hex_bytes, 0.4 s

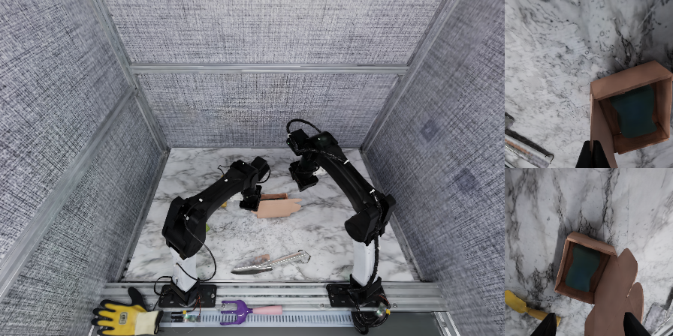R 179 670 472, -4 99 12, 37 13 -92, 53. L 5 757 420, 15 99 4, 24 -8 97, 2. Camera 881, 0 77 64, 100 0 0

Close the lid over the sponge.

7938FE7D37F57F37F571F800800800800800800FD5
